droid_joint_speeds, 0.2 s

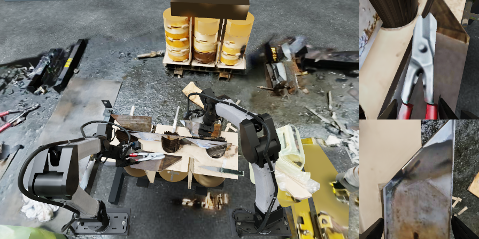R joints 22 127 96 -49 -9 -57, 420 -107 27, 12 22 -97, 98 -18 8, 83. L joints 1 96 42 -28 41 79, 272 206 21, 12 -64 -76, -99 -16 -2, 48. Camera -100 -19 889, 56 3 -83, 1 -100 -3

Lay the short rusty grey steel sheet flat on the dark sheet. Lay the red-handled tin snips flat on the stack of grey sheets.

[0.00, 0.00, 0.00, 0.00, 0.00, 0.00, 0.21, 0.01, 0.00, 0.01, -0.01, 0.00, 0.01, 0.72]
